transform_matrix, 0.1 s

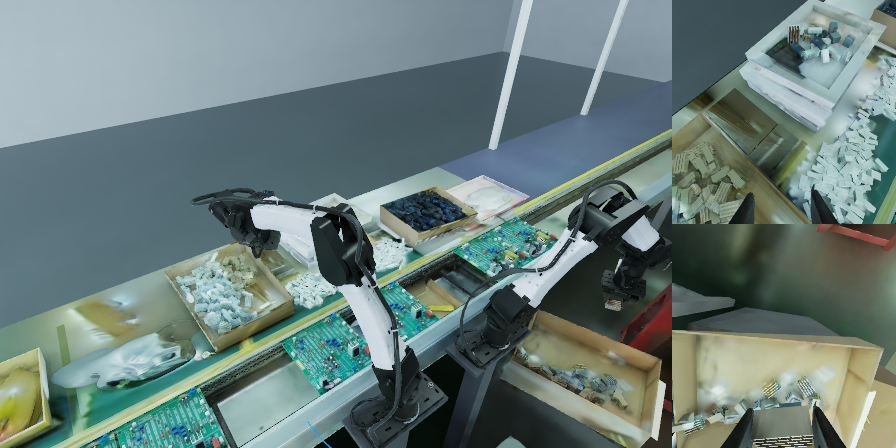R -102 -607 -29, 2 -18 -98, -92 -40 5, 37. L 498 196 187, 49 -56 -67, -75 -66 0, 36. Camera -310 550 824, 67 -48 -56, -58 -82 0
right matrix: 0.401 -0.916 0.021 -0.102 -0.900 -0.399 -0.178 -0.607 0.171 0.052 -0.984 -0.029; gripper: 0.037
left matrix: 0.440 -0.749 0.495 0.498 -0.501 -0.662 -0.557 0.196 0.745 -0.003 -0.667 0.187; gripper: 0.036

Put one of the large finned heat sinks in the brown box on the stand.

right matrix: 0.330 -0.944 0.013 -0.134 -0.935 -0.329 -0.129 -0.596 0.126 0.030 -0.992 -0.124; gripper: 0.031
left matrix: 0.440 -0.749 0.495 0.498 -0.502 -0.663 -0.556 0.196 0.745 -0.004 -0.667 0.188; gripper: 0.035
